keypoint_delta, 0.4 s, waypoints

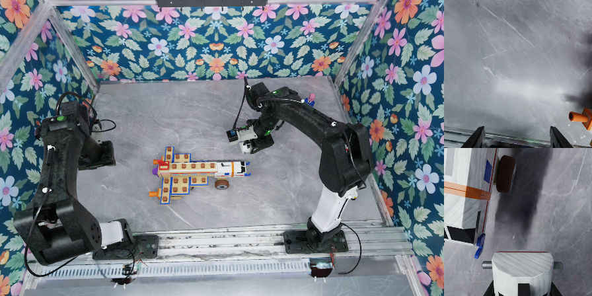R 108 748 456, -26 96 -5, -26 -2 97, 39. L -366 705 362, -4 99 13, 98 1 20, 54. Camera 877, 1 86 51, 100 -1 0

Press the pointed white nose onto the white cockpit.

R515476434472494548499496475 L500500500496500499504500501
